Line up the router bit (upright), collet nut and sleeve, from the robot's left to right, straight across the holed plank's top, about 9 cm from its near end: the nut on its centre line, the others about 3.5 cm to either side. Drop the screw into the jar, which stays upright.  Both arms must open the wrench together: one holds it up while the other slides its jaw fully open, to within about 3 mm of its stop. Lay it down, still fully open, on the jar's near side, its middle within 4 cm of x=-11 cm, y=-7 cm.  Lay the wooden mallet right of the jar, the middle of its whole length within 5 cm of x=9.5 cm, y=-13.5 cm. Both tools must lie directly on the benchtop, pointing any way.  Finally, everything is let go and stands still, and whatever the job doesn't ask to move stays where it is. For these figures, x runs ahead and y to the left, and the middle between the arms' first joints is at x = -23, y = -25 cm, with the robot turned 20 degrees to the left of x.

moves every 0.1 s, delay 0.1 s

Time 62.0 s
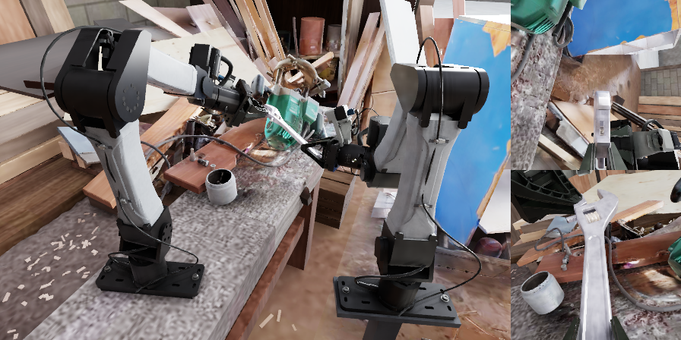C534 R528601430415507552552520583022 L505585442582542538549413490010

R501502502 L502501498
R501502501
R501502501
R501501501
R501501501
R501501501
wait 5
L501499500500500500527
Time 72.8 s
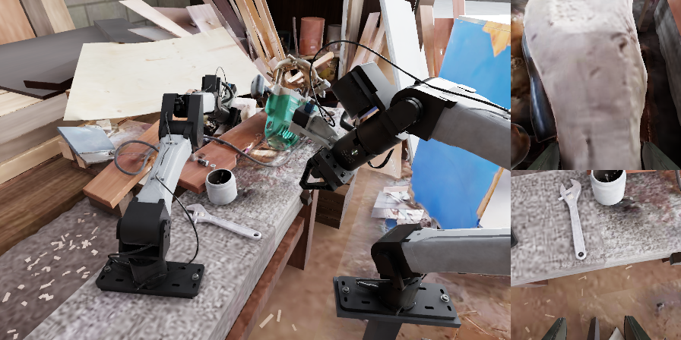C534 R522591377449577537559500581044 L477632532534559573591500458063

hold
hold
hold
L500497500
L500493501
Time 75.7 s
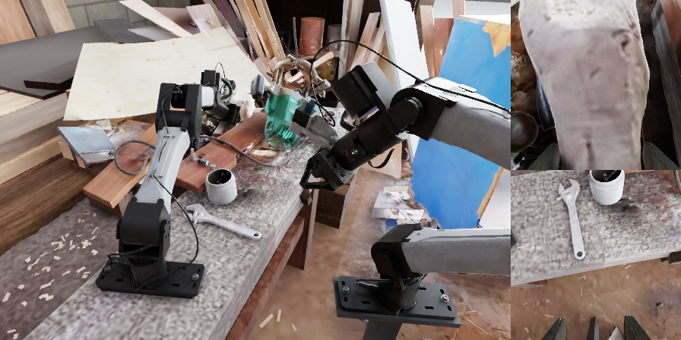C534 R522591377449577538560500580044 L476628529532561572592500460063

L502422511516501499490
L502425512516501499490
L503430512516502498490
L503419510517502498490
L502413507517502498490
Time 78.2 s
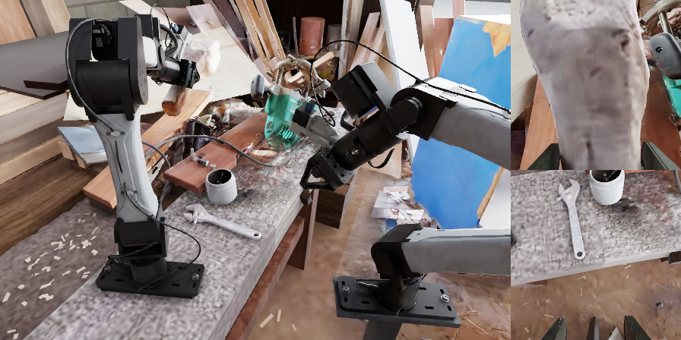C534 R522591377449577538560500580044 L450573477531543585593505463063

L508534458490508498490
L513535458489509498490
L522536461489510498490
L528536465489510499490
L532537467488510500490
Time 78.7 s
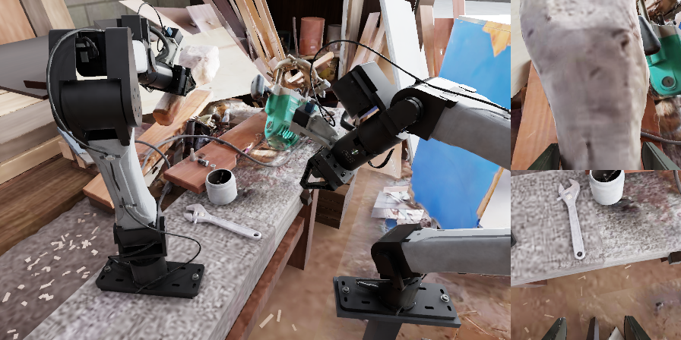C534 R522591377449577538560500580044 L451572459534545582591505460063

L528538477488509500490
L532539482488508501490
L534541484488507501490
L540544480486507501490
L531543485486505500490
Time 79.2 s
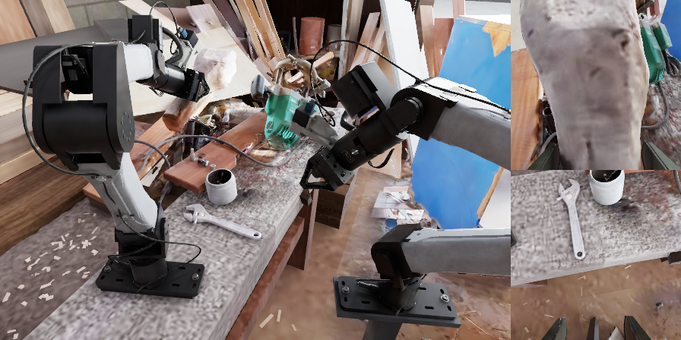C534 R522591377449577538560500580044 L463572449540547578587507451063

L530541487486503501490
L531542487486501502490
L537543484485502503490
L527543489485501502490
L525542490486500503490
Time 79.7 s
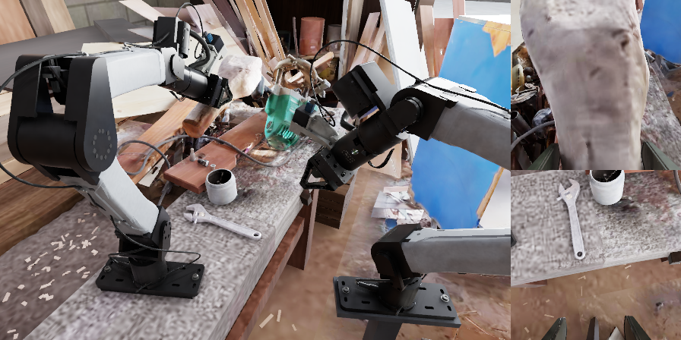C534 R522591377449577538560500580044 L478573441546550574583506445063

L527543489486499504490
L535543485485500505490
L526542489486500505490
L524542490486498506490
L526540491487497507490
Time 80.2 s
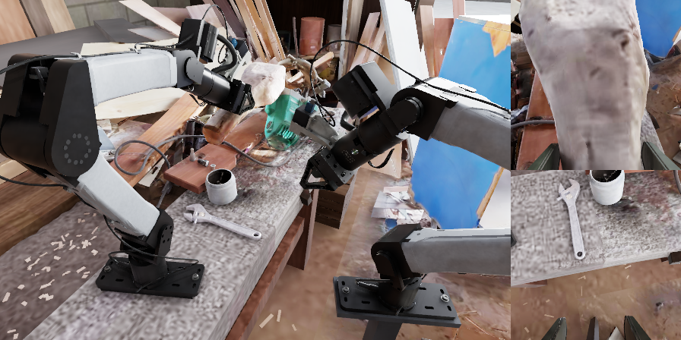C534 R522591377449577538560500580044 L490575434549554569580503441063

L532540488487497508490
L535544487487498508490
L533549489487497509490
L526551495487496511490
L519560499488494511490
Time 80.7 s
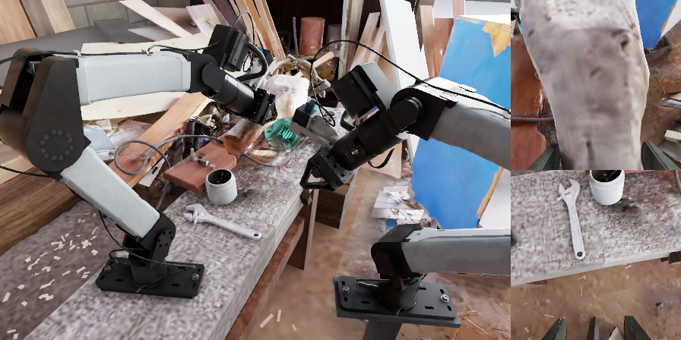C534 R522591377449577538560500580044 L504579425550559563578501437063

L514567500490493511490
L510567501491493511490
L503579500491494512490
L497573502491494512490
L494578502491495513490
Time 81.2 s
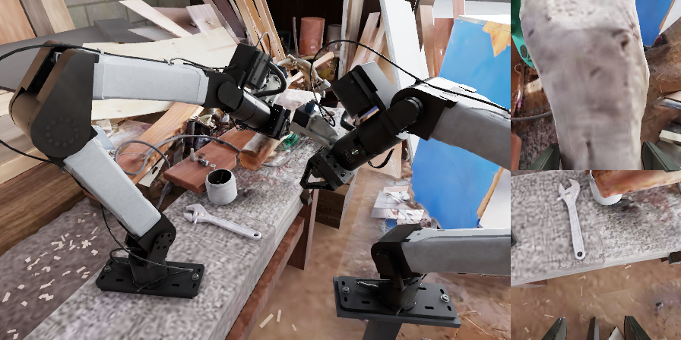C534 R522591377449577538560500580044 L511588424549560563579499439063

L495573501492496512490
L495579500492496512490
L493572498491497512490
L492576497491497513490
L492570497492497512490
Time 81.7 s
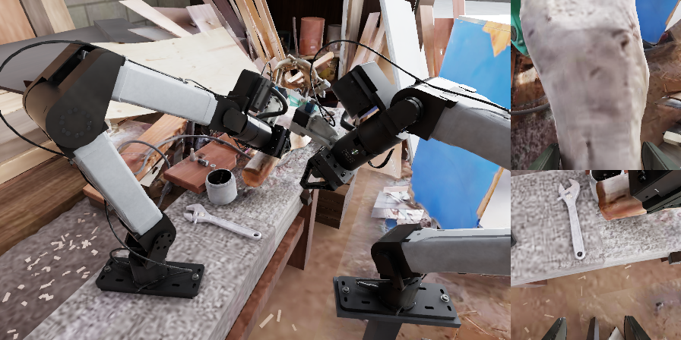C534 R522591377449577538560500580044 L512599425548560564581499441063

L492572497493497512490
L490573495492498512490
L489569493492498513490
L488566492491498513490
L489562493492498512490
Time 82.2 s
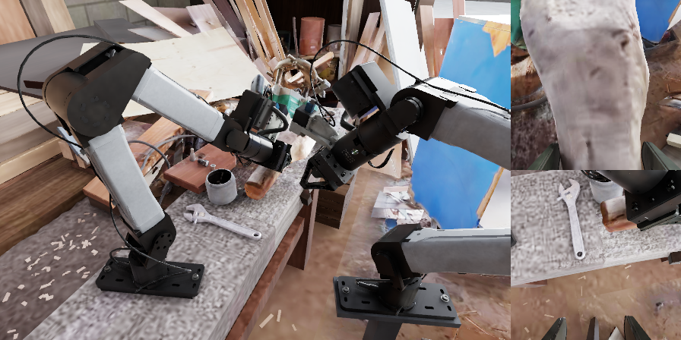C534 R522591377449577538560500580044 L513609426548560564581498441063

L489559493492498511490
L488559492492498512490
L487557490492498512490
L487556491492498512490
L487555491492498512490
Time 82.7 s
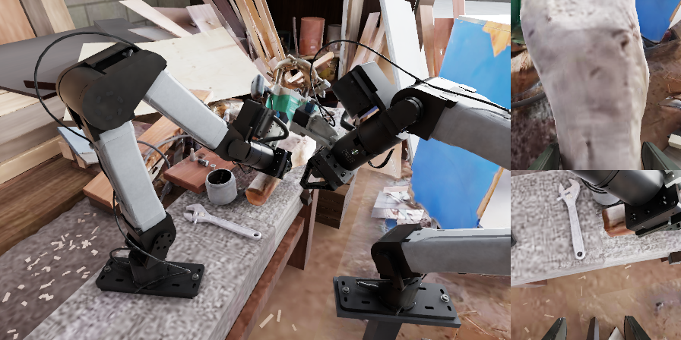C534 R522591377449577538560500580044 L513613427548559565581498441063

L487556491492498512490
L486555490492498512490
L486553490492498512490
L485551489492498512490
L486548490492498512490
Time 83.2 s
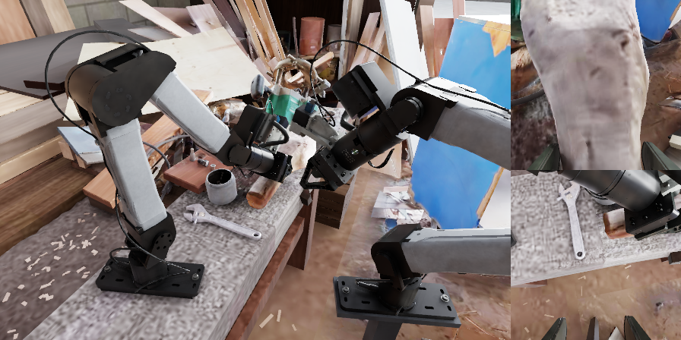C534 R522591377449577538560500580044 L514616427548559565581498441063

L486548490492498512490
L486547490492498512490
L485548490492498512490
L486543490492498511519
L490532493494499508519
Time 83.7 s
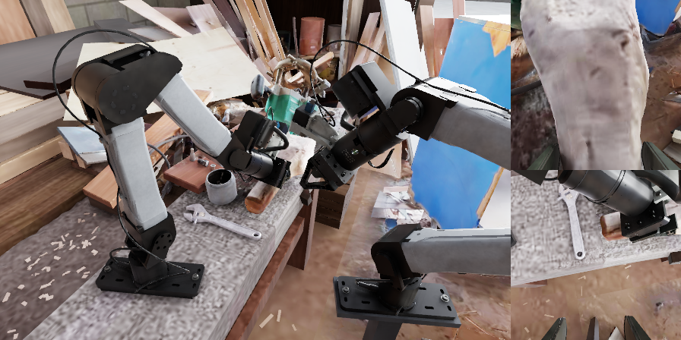C534 R522591377449577538560500580044 L512622426545562564581500442063

L495519496497499505516
L493523492494500507500
L494521492494500506500
L495515494495501504500
L497509496497501502500
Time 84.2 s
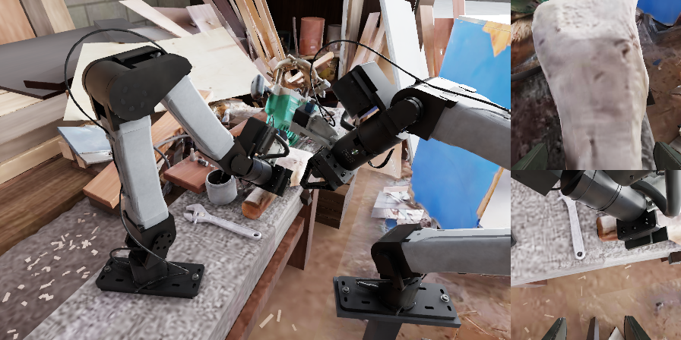C534 R522591377449577538560500580044 L511625426542565564582503443080

L498506496
L498505497
L499504497
L499504497
L499503498
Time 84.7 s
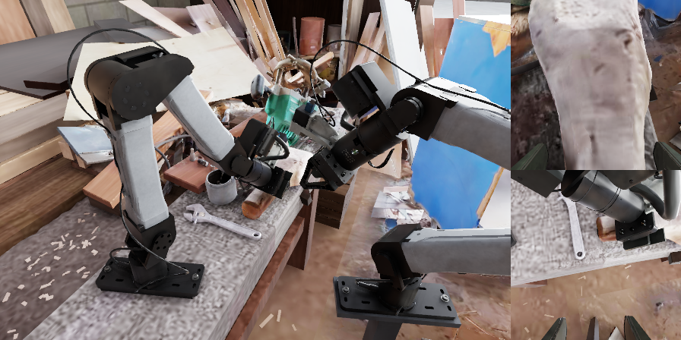C534 R522591377449577538560500580044 L511627425541566563582503443080

L499502498
hold
hold
hold
hold
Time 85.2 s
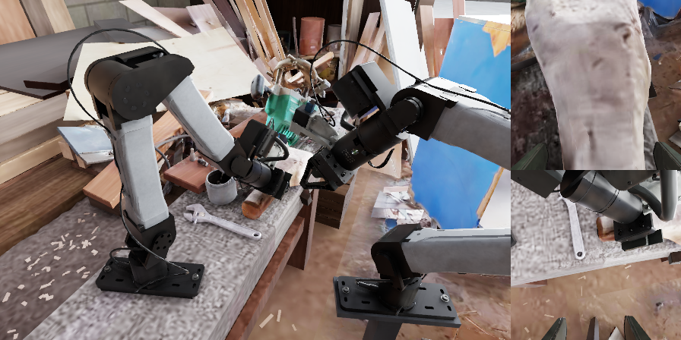C534 R522591377449577538560500580044 L510627425541567562582503443080

L501490502502500498500
L503481503503500497500
L504465503504500496500
L506449504505500495500
L506434504507500493500
L507425504508500492500
L504428499507500493500
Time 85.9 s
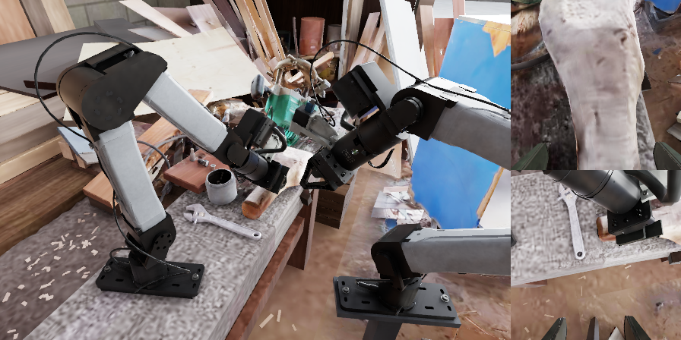C534 R522591377449577538560500580044 L507619422539570560582503443080

L503432496505500494500
L502446495504500496500
L502456497504499496500
L503468500504499496500
L505473504504498495500
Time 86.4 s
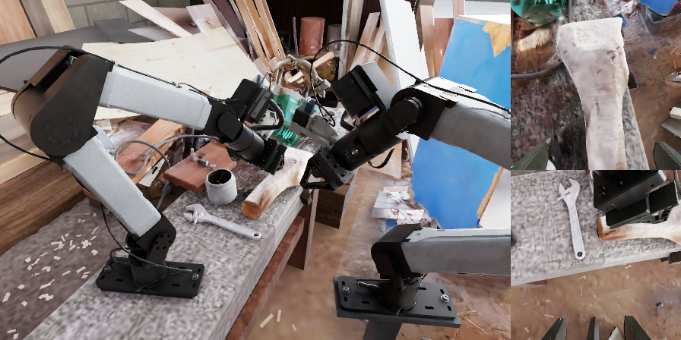C534 R522591377449577538560500580044 L505605417539571558581504441080

L506475506505498495500
L507475507505498495500
L506475506505498495500
L507475506505498495500
L505480505505498496500
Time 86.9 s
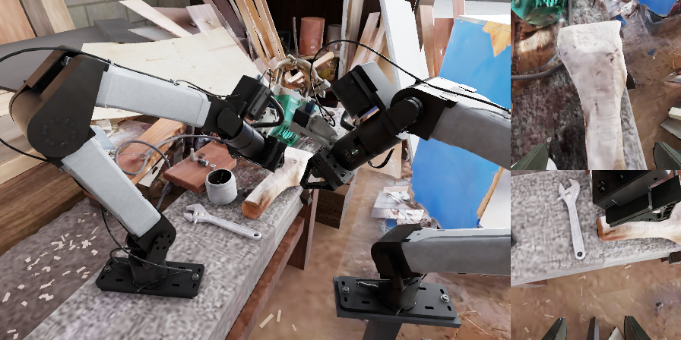C534 R522591377449577538560500580044 L506603417540570559581503442080

L502489504503498498500
L500495502
L500497502
hold
hold
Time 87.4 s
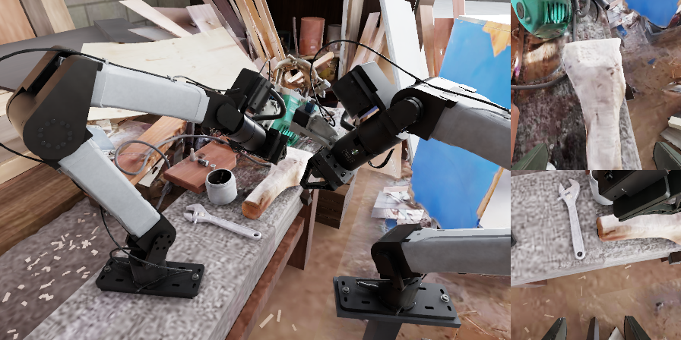C534 R522591377449577538560500580044 L506599419541567562582503443080

hold
hold
hold
hold
hold
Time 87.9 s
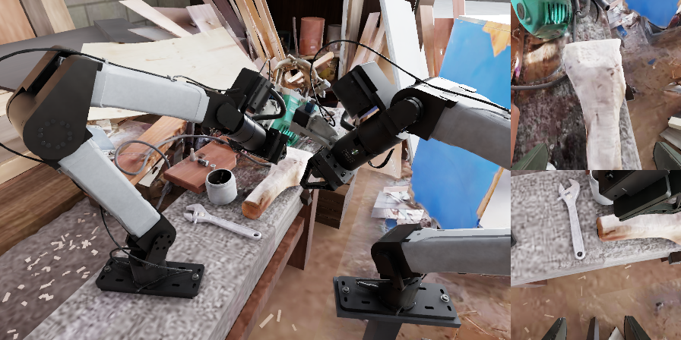C534 R522591377449577538560500580044 L506599419541567562582503443080

hold
hold
hold
hold
hold
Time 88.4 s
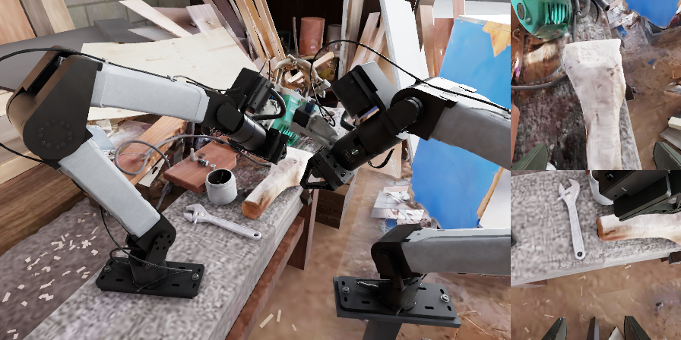C534 R522591377449577538560500580044 L506599419541567562582503443080

hold
hold
hold
hold
hold
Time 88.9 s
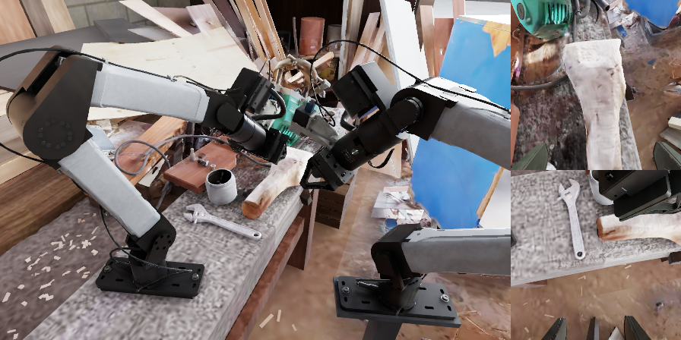C534 R522591377449577538560500580044 L506599419541567562582503443080

done
